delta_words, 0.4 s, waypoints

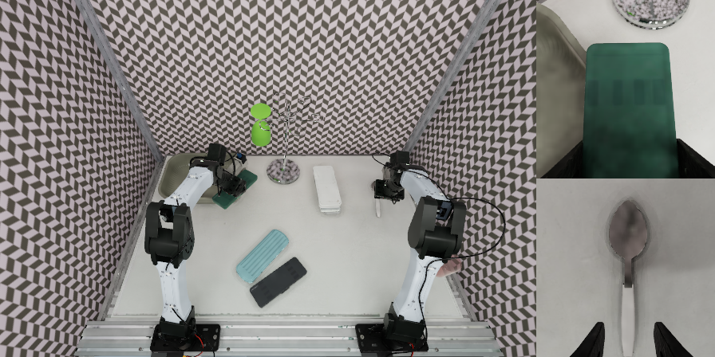R 453 838 596, 7 95 31, 98 -1 -19, 43. L -124 785 608, 34 85 39, 80 -5 -60, 72. Camera 897, 0 77 63, 100 0 0

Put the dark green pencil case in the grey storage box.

R up 1 away 1 tipaway 0 close 1 L left 35 up 10 away 70 tipaway 3 ccw 24 tipleft 1 close 41
